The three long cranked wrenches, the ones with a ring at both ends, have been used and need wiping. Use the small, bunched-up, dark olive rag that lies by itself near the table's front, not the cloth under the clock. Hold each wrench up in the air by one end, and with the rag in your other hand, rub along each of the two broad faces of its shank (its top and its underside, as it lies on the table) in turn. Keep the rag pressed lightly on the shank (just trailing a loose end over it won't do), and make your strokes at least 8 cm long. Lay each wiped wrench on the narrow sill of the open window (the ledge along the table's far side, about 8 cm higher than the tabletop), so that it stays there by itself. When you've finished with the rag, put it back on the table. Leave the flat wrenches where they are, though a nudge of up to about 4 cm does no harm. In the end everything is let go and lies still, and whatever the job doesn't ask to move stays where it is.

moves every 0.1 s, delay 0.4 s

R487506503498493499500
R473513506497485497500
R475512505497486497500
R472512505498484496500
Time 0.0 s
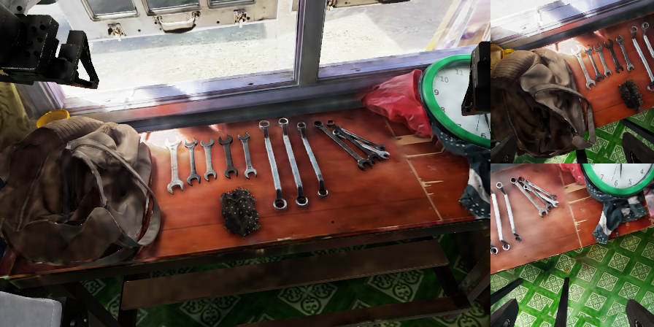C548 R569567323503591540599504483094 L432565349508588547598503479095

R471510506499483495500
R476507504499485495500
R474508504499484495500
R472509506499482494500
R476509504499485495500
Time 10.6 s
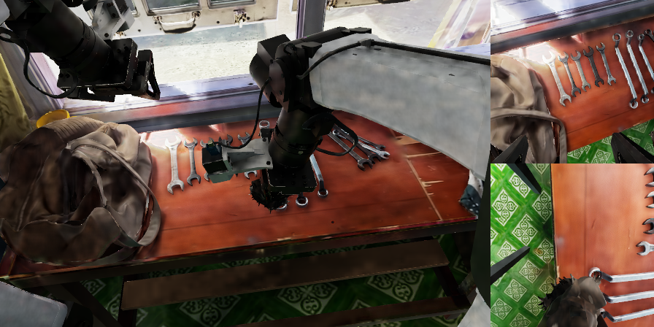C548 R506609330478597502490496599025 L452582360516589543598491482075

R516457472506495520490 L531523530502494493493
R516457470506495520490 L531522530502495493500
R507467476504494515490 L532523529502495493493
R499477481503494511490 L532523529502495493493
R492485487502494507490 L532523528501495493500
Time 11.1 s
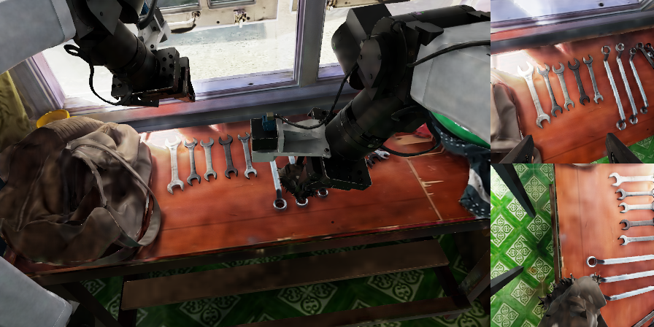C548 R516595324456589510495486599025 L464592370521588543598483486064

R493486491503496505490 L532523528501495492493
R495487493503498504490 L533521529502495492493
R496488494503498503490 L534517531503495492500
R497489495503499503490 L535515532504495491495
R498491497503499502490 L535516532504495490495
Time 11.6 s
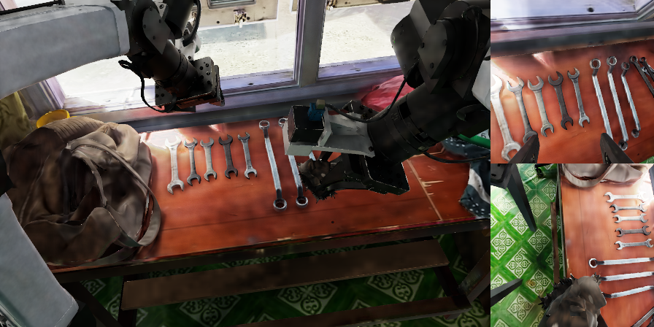C548 R520589320445583511495484598025 L476603378525587542597476491054

R499494499 L530514528503496491500
R500497501 L527515525503496491500
R501499502 L523513523503496491500
R501499502 L521511520503497491500
R501499502 L517508517502498492500
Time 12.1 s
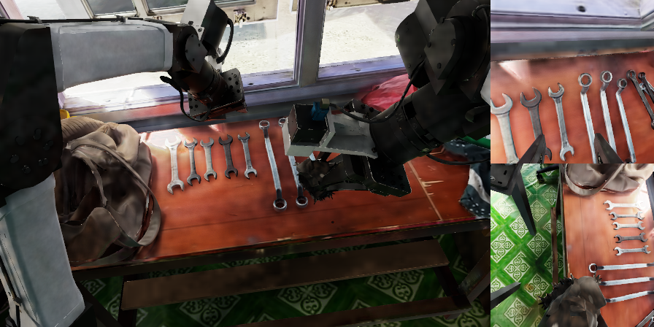C548 R519587318442581511493481598025 L487615387529586543595470496045

R501499502 L514507514502498493500
R500499502 L512505512503498494500
L511505511503499494500
L509507508502499495500
L508511505500499496500
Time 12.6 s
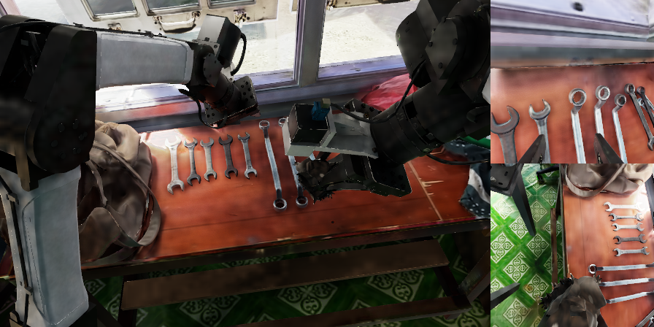C548 R519586318442581512493481598025 L493623392534584544593462501045

L507514504499499497500
L506516503499499497500
L505514502
L504510501
L504507501
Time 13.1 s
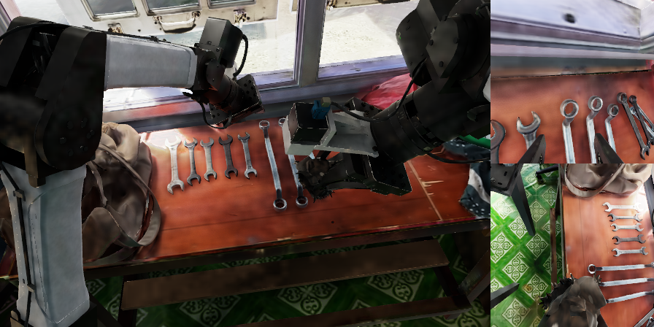C548 R519586318442580512493480598025 L496624395537580547590457502045

L503506501
L503507500
L502507499
L502505499
L501502499
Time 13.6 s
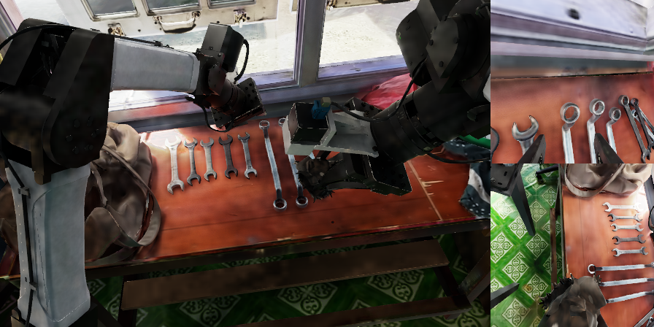C548 R519586318442580512493480598025 L496626396538580547589455503045

hold
hold
hold
hold
L504506504
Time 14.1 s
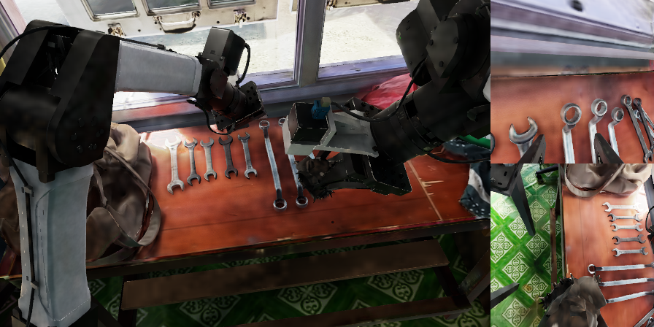C548 R519586318442580512493480598025 L497628396539580546589455503045

L508511507
L510514509500499500500
L508507510
L508499512503498499500
L507494514504498498500
L507496514504498499500
L506499513503499499500
L504499511
L504498511
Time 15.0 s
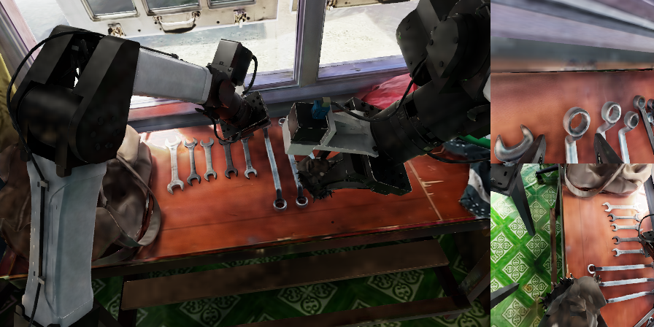C548 R519586318442580512493480598025 L500635396539581544589455504045

L504497511
L505497511
L504497509
L502497507
L501497506
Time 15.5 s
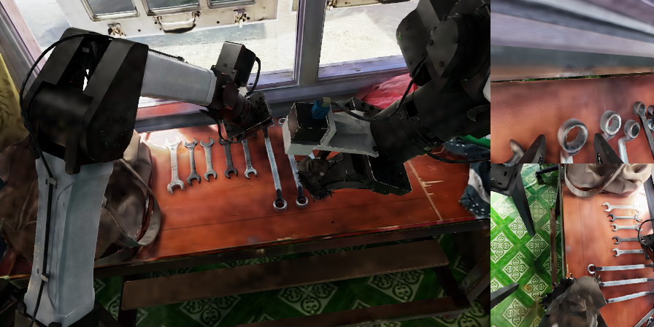C548 R519586318442580512493480598025 L501637398539581544589455504045

L501498506
L500498505
L500498504
L499498502
L500498502
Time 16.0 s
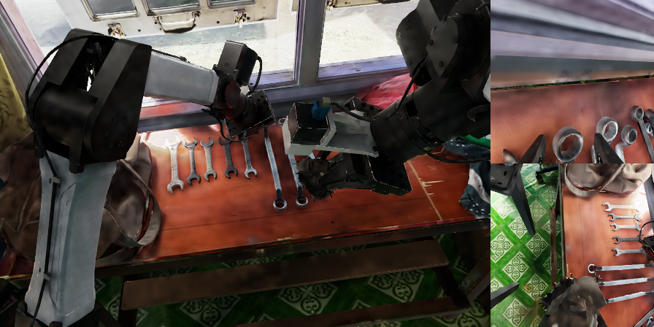C548 R519586318442581512493480598025 L502637399540580545589454503045

hold
hold
hold
hold
hold
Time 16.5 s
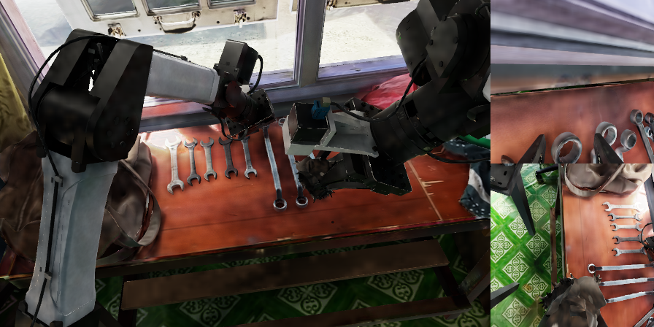C548 R519586318442581512493480598025 L502636400539580546589454504045

L500500499499500501460
L500500499499500500460
L500500499499500500478
L500500499500500500477
L500500499500500500477
hold
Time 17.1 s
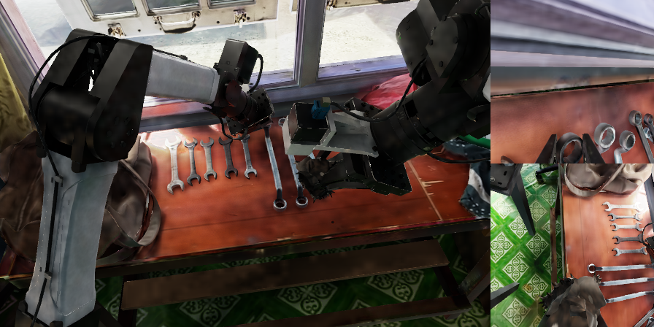C548 R519586318442581512493481598024 L502636401539579547589454504024

L498486497
L496471495500499498490
L495465494
L489455489503497492490
L485446487506495486490
L480445482509492480490
L478446485512491475490
L477449487514490472490
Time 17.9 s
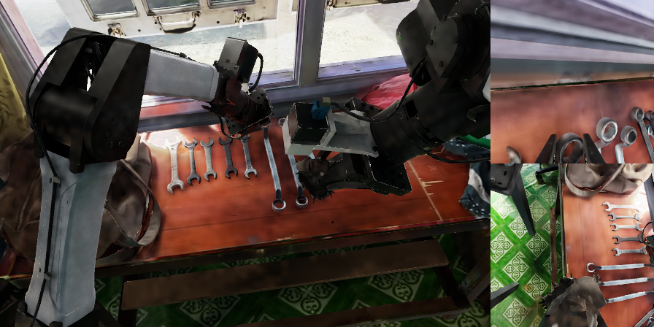C548 R519586318442581512493481598024 L501635399538581545589456505025

L480450489515490470490
R489498508499498500490 L483446490516490469490
R477496516498495500490 L484443490517490468490
R466496521497493501490 L483440490518490467490
R462497522498493501490 L481440489518491467490
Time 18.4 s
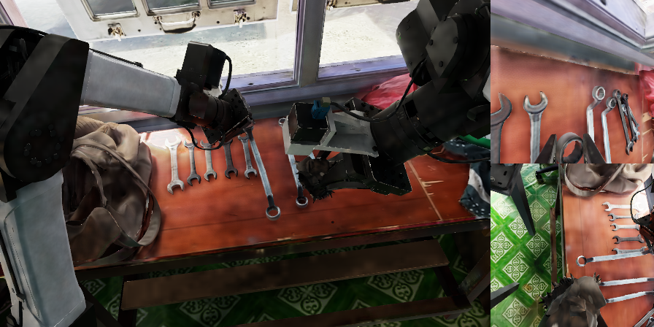C548 R519586318442581512493481598024 L492626388546572552579440513025

R464498519498494501490 L482442489518491469490
R468498515499495501490 L484444490517493472490
R473499512499496501490 L487447492517494476490
R483499507 L492453497515497482490
R486499505 L493458497513497485490
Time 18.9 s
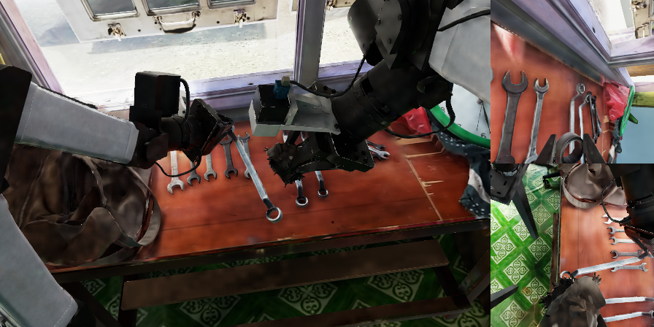C548 R509585325441581504485484597024 L483618379555551566555418518025

R487500504500499500490 L493461496512498486490
R485500504500498500490 L492465493511498487490
R486501504 L492467494511498488490
R488501504499498500490 L493468495511498489490
R490501503 L493468495511498490490
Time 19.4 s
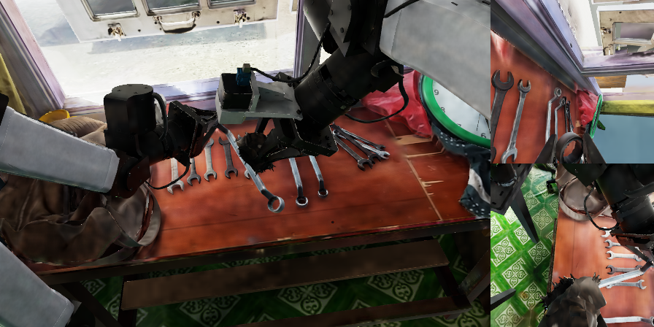C548 R500585329440580501481485597024 L479611376557534575536408514025

R490500503 L492469494511498490490
R490501502499498500490 L491468494511498491490
R492500501 L493471496510499492490
R494501501 L495472498509499494490
R497501499 L496474499509500495490
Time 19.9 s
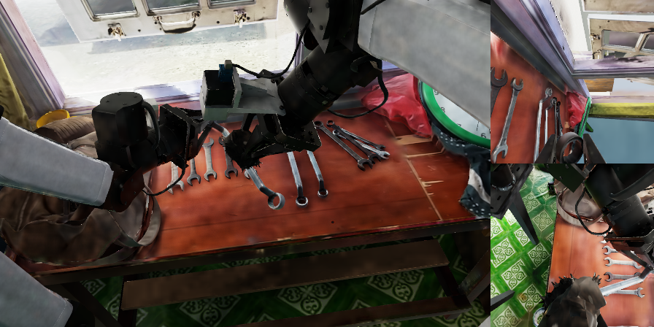C548 R496585331440580499479486597024 L477608374557527578527405513025

R497501498 L497477498508500496490
R497501498 L497477498508500496490
R497501498 L497478498508500496490
R498501499 L498480498507500497490
L499486499505501498490
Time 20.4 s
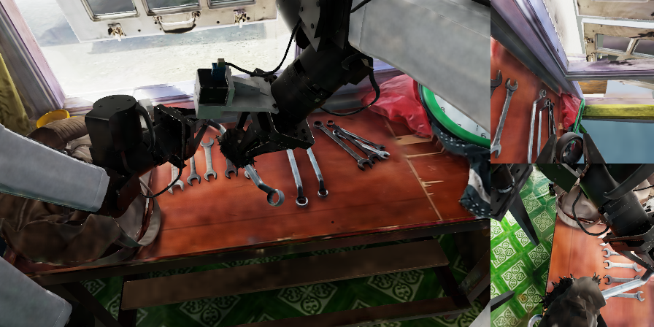C548 R494585331440580498478486597024 L476606374557523579523403511025

L500494499
hold
L500502500
L500502500
L500502500
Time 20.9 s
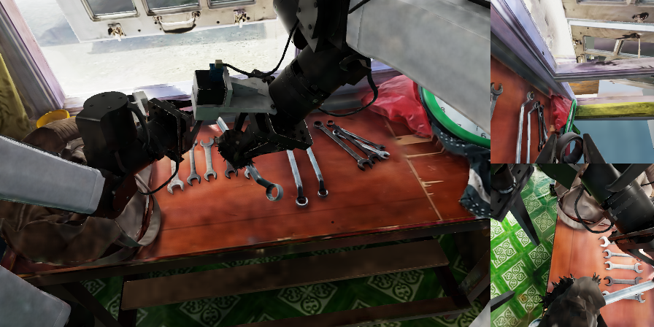C548 R493585331440580497477486596024 L475600374557515581520402505025

L500502500
L500502500
L500502500
L500502500
L500502500
L500502500
R496510497 L500502500
R492520495 L500502500
R490530492
R490531491
R500520499503502501490
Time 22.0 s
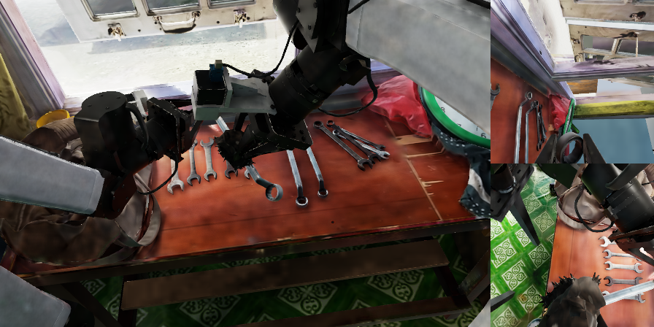C548 R493585331440580497477486596024 L475600373558515580520402504025

R509510505505502502490
R516501508506502502490
R521500505505501502490
R514499510504500501490
R506500515
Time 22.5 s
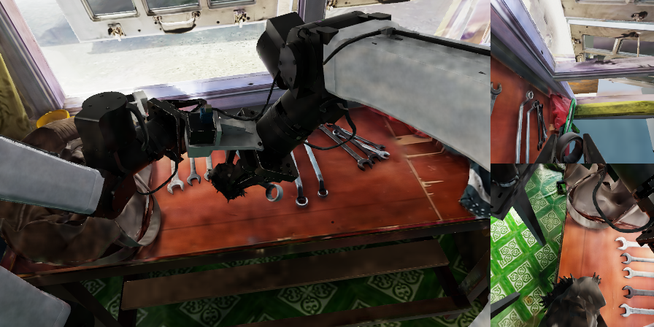C548 R490598328442581493475491596024 L475600373558515580520402505025

R495500526
R488501537
R487502538
R486502537
R487501537
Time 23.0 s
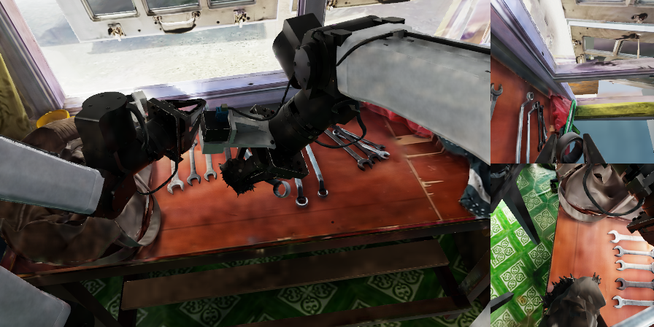C548 R493599332440580497477487596024 L475601374557516581520402505025

R487501536
R487503535
R487504534
R491504525498502498490
R495504514497502498490
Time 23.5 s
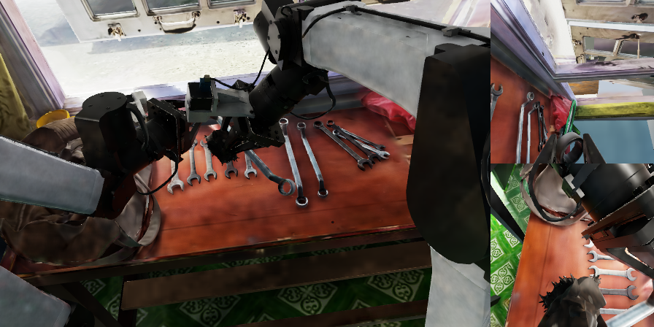C548 R486599348439579498476485596024 L475601374557516581520402505025

R509505493497502497490
R519506481498502497490
R526505467498502497490
R531500460499502497490 L498495502
R530496465 L496494504503497499490
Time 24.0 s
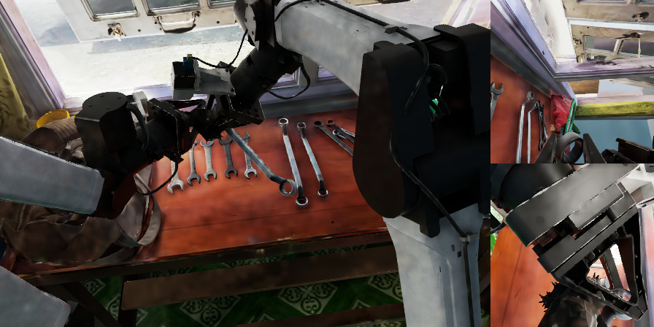C548 R480599360438579498476484596024 L475601373558516580520402505025

R530493468503501499490 L496495504502497499490
R530494467503501499490 L496497504502497500490
R529496467 L497500502
R528496466 L498501502
R527496466 L499502501
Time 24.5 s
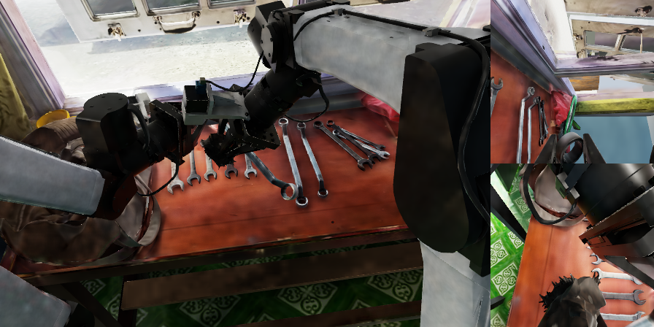C548 R486601346440580495476488596024 L476601373559516579520402505025

R520496473 L500503500
R514494481 L500504500
R504497502 L500504500
R498501517 L500504500
R490502530 L500503499
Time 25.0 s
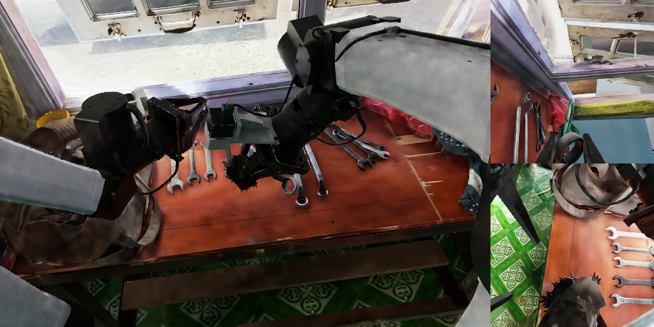C548 R495601333440580496477488597024 L475600373557514581520402503025

R485501538 L500503499
R485500536 L501503499
R483499535 L502502498
R483501535 L503502498
R484502533 L503501498
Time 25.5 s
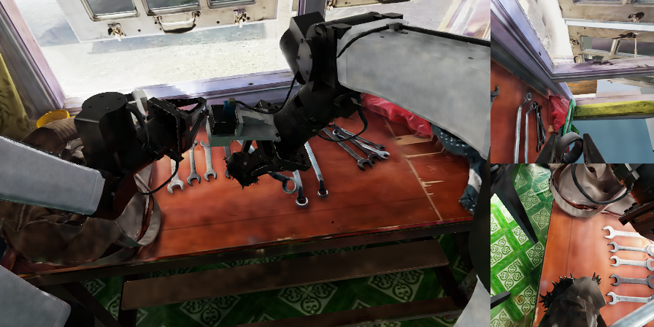C548 R494600337440580497477487596024 L475600374557514581520402503025

R484503532 L502501498
R484503531498502498490 L502500498
R489502523498502498490 L502499499
R494503514498502498490 L502499499
R510505494497502498490 L502499499
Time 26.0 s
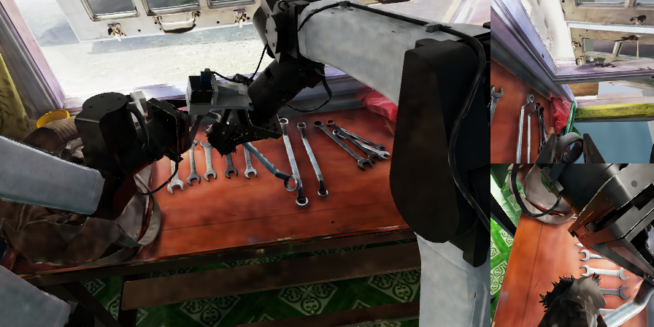C548 R485600353439579498476484596024 L474601374556515581520402504025

R521506482498502498490
R529506469498502498490
R533500463 L498494502
R533495468502502498490 L497493503
R533493470503501499490 L497493503
